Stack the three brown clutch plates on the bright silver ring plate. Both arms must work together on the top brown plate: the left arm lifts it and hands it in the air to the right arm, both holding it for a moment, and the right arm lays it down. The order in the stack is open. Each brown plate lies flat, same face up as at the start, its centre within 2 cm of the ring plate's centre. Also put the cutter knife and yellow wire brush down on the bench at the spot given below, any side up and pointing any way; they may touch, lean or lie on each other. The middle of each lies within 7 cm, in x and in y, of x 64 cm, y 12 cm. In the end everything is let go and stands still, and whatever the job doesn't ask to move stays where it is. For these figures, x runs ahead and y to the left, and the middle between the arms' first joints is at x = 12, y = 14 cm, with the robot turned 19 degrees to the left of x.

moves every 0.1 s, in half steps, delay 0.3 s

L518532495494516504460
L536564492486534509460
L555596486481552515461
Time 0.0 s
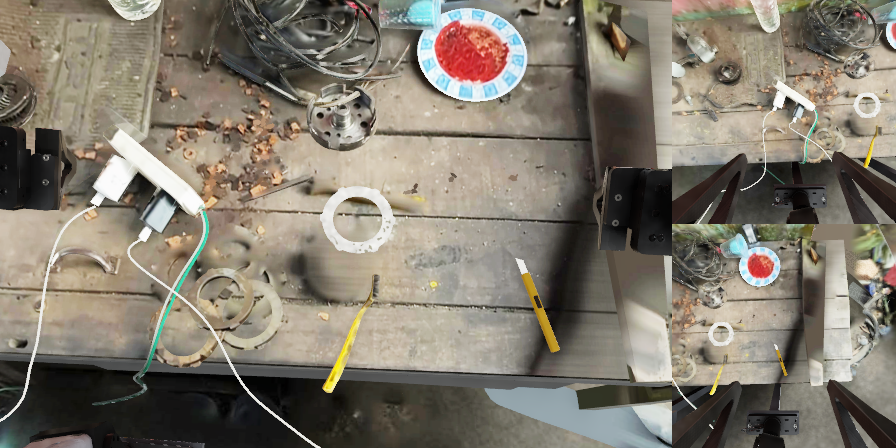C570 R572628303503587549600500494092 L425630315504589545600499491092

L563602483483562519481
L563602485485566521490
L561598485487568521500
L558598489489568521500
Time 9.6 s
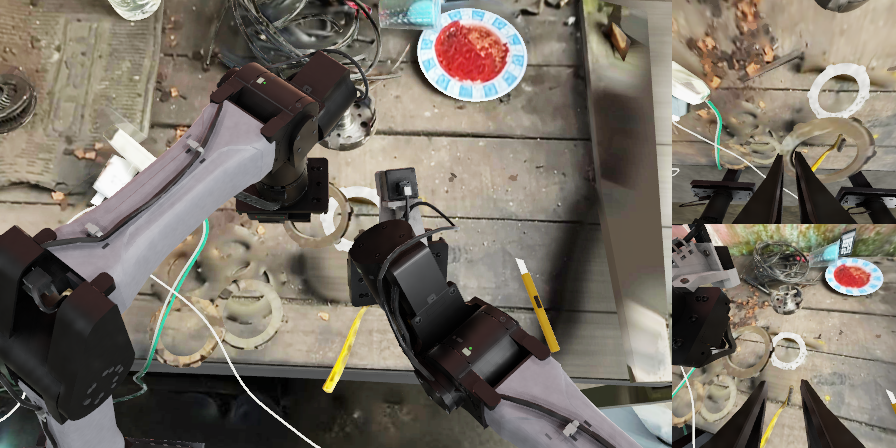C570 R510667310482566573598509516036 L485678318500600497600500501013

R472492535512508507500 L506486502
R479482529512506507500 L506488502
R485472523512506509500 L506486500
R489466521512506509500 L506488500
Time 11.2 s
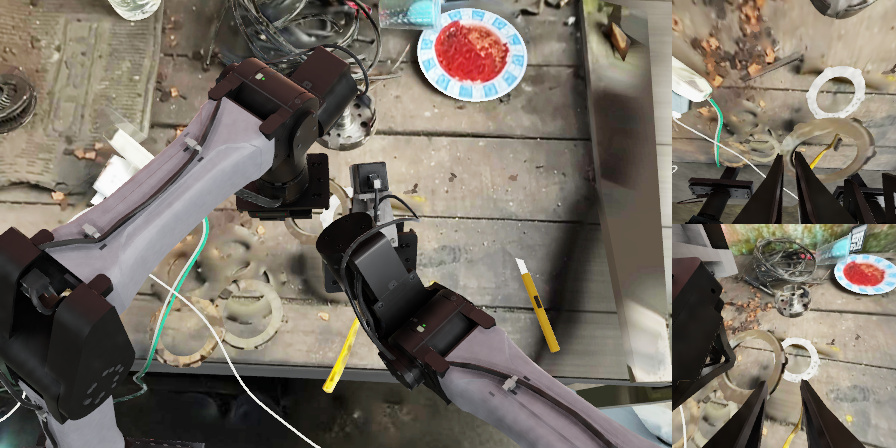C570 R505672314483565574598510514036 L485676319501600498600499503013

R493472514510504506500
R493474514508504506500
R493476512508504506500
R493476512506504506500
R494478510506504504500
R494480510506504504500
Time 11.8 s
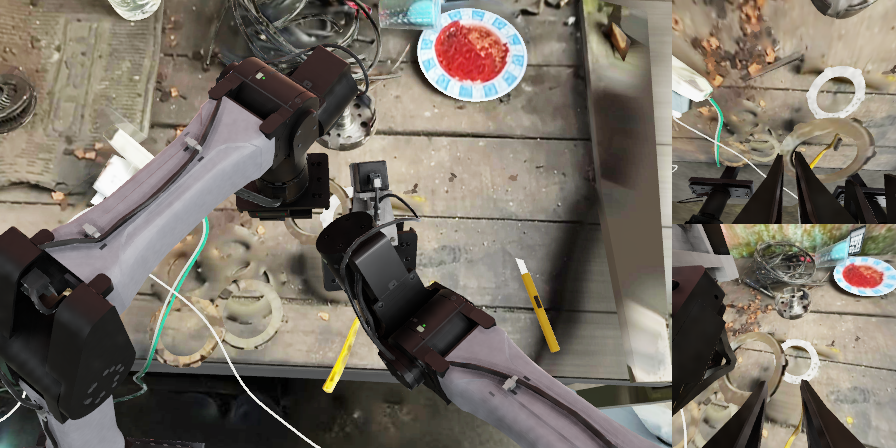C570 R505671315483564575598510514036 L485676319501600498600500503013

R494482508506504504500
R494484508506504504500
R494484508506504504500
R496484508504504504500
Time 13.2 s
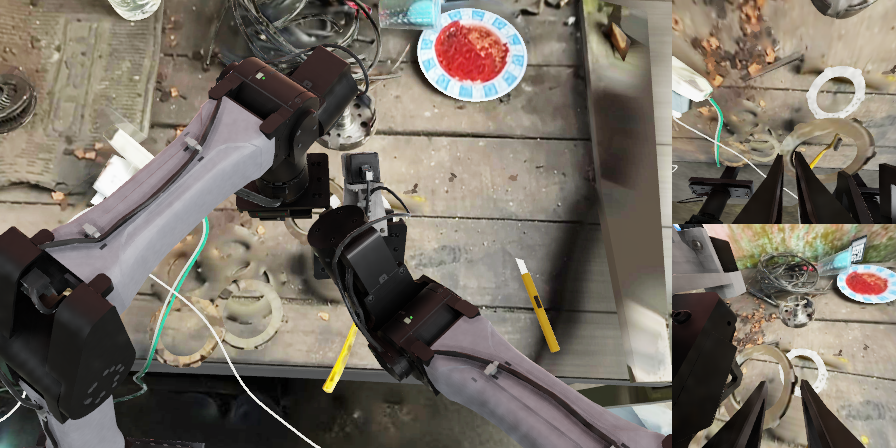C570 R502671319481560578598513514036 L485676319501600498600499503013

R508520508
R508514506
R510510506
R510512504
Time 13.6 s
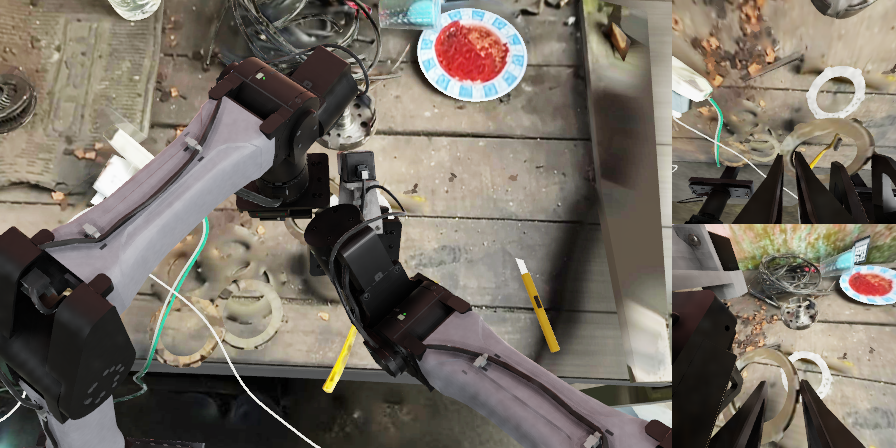C570 R501673320481559579598513514036 L485676319501600498600499503013

R510512504
R510512504
R512512503
R512512503
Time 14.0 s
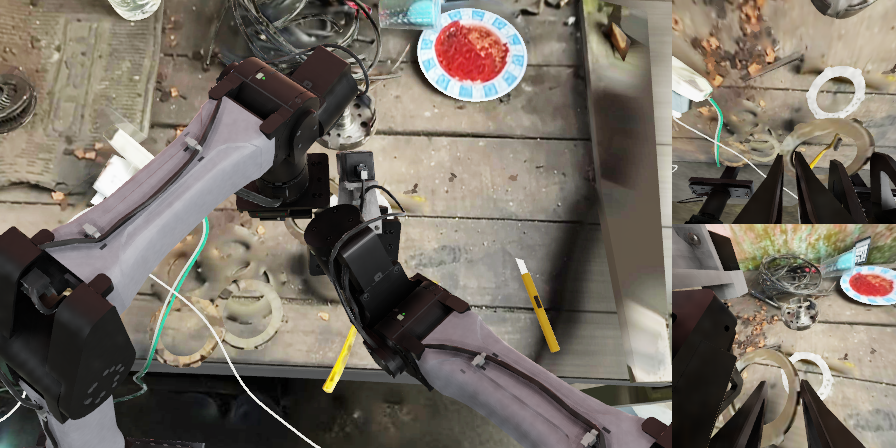C570 R501673321481558579598513514036 L485676319501600498600499503013

R512512503
R512514503
R512512503
R510512502
R506510502
R506508502
R506508502
R506508502
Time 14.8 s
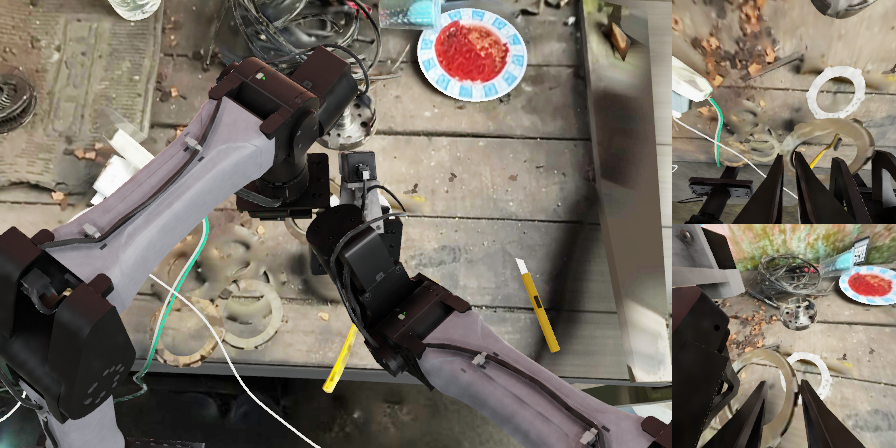C570 R501673321481558579598512514036 L485676319501600498600499503013

R506508502
R506508502
R506508502
R506506500
R504502500
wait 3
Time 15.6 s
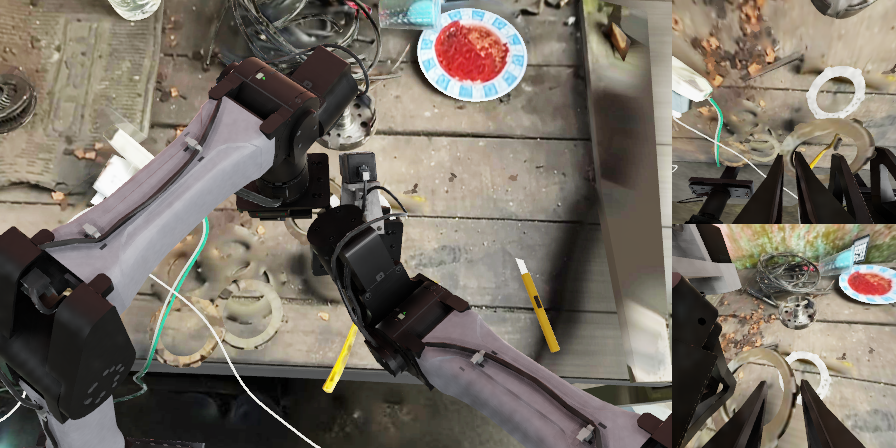C570 R502674321482559579598512514036 L485676319501600498600499503013

R506500502500502498464
R512500501500502498464
R508498500500500500485
R506500498498498498486
R504502496498498498486
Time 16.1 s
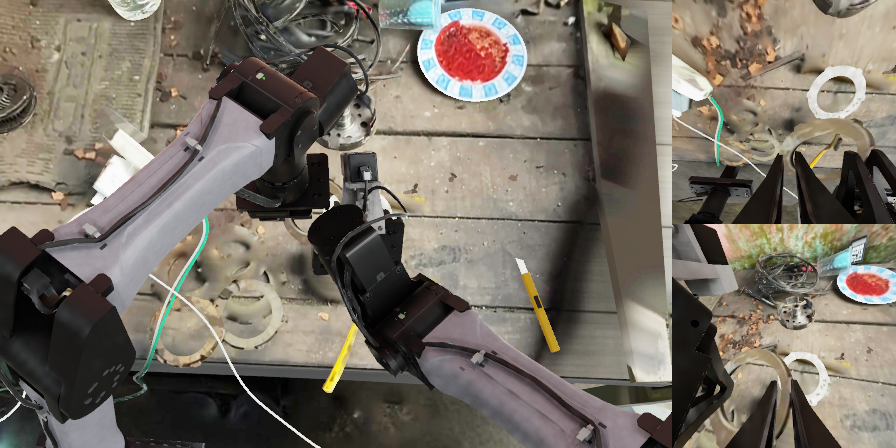C570 R502674321483559579599512513015 L485676319501600498600499505013

R504502496
R504500496
R504500496
R504502496
R504502496
R504502496
R504502496
R504502496
R504502496
R502502496
R502502496
R502502494
R502502494
R502502494
R502502494
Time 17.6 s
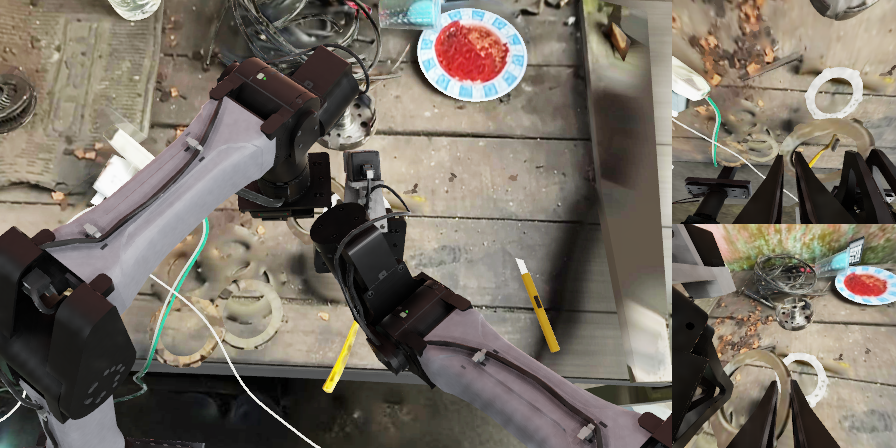C570 R503674322483558579599511512015 L485676319502600498600499504013

R502502494
R500502494
R500502494
R500502496
R500502496
R500502496
R500502496
R500502496 L498498498500500502522
R500502496 L498498498500500502522
R500502496498498500487 L492476500500496502517
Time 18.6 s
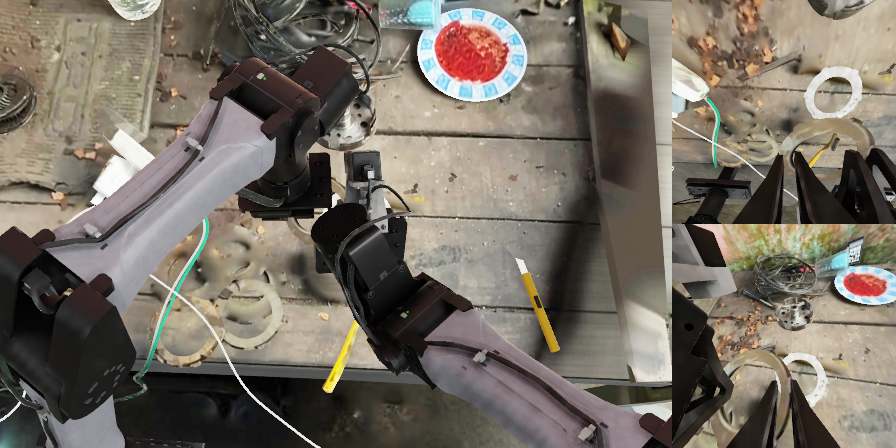C570 R503674322483558579599512512015 L486676319502600498600498504013

R494490500502500506487 L488452507504488500500
R490482504504502508487 L470450509510496496500
R488480507506504510490 L448460506514506495500
R509494520506504510490 L440476497516512493500
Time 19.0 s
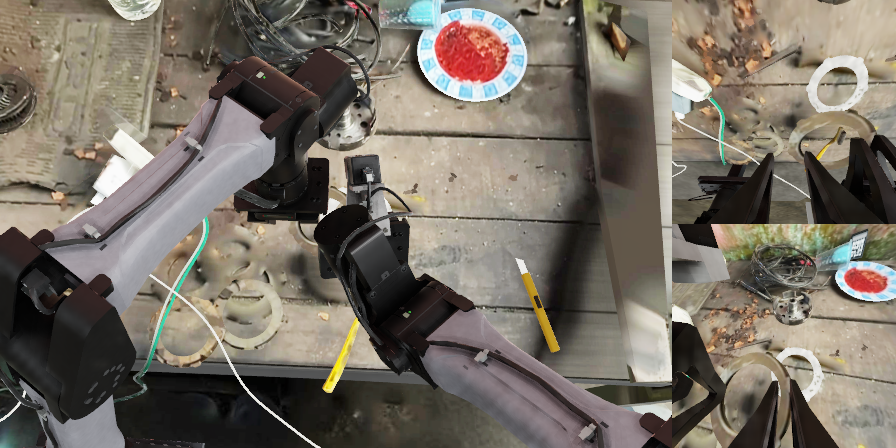C570 R504677320484562577599507515014 L485674317500600496600500496034

R532510535507504512490 L446484490520516491500
R542518544509504512490 L464494496524516489500
R532520551513502513490 L486504491528518489500
R516524553515498515490 L497512486529518487500
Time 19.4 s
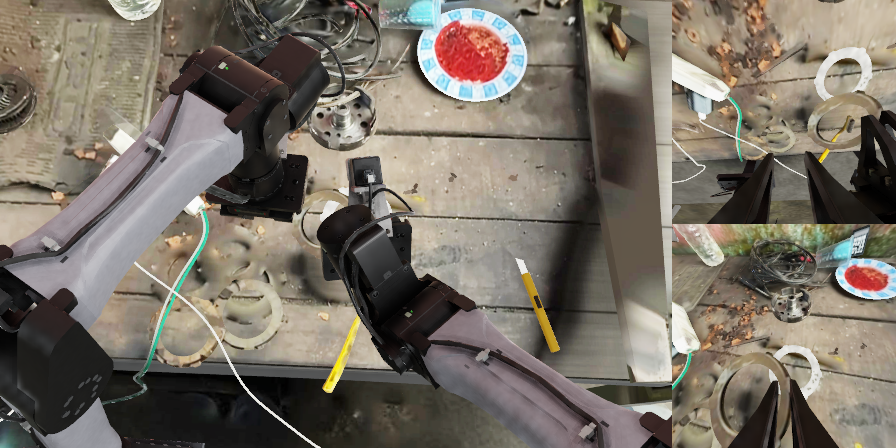C570 R508680321486564575599506514014 L476670315501600496599499484034

R506530552515496515490 L505512484529514487500
R496544540515496513490 L513512477531518483500
R480548535517496515490 L523514469533524483500
R471526531517496515490 L521510481529514485500
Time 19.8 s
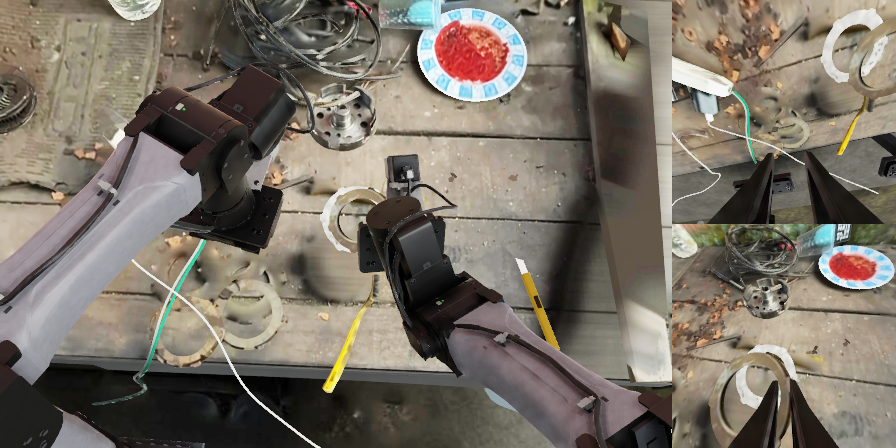C570 R519689325488565575599506511014 L471673308503600500595497468034

R471508531519500515490 L523510479529516483500
R474490535521502517490 L525516475531518481500
R477492529517502515490 L522524455531526479500
R481492523513502513490 L524520453533528479500
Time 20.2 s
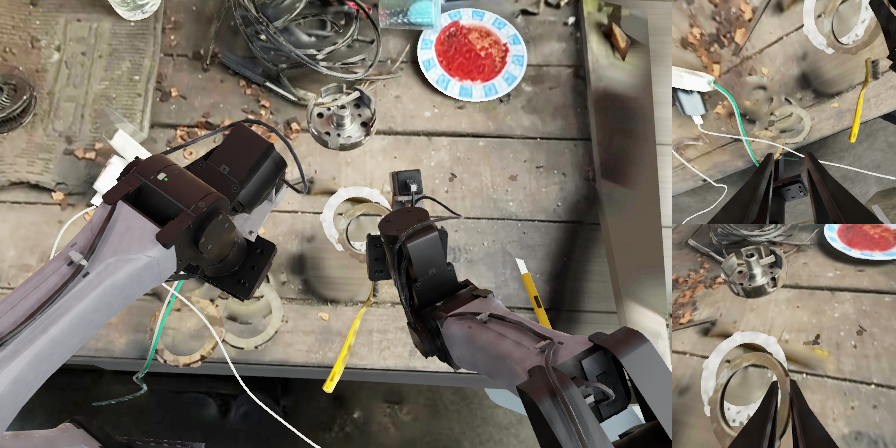C570 R519699325486566574599506513014 L471675300507600506587497451034

R483488521511502512490 L525508483529514479500
R483488519511502512490 L528514493527510479500
R483490519511504512490 L526520499525506481500
R485490519511504512490 L524526493521506481500
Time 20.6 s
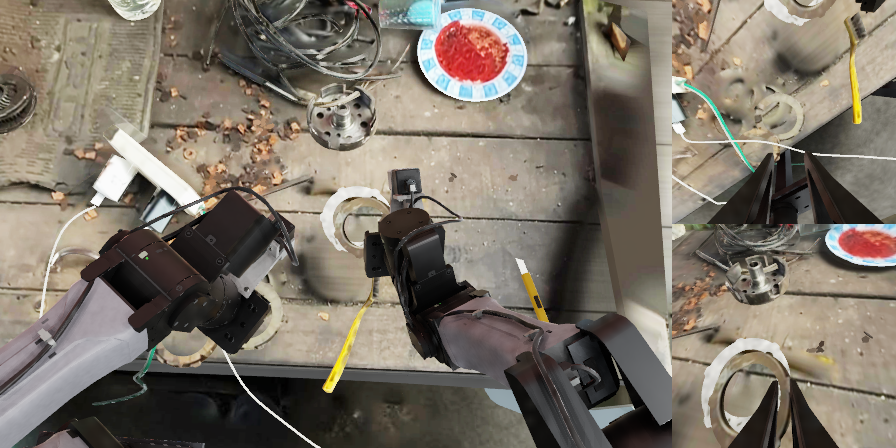C570 R519699327485563576599507514014 L471680288513599511576497435034

R485490519509504512490 L524520505519498481500
R485490519509504512490 L527516517517490481500
R485488519509504512490 L527516521515486481500
R485488519509504512490 L525514521513484483500
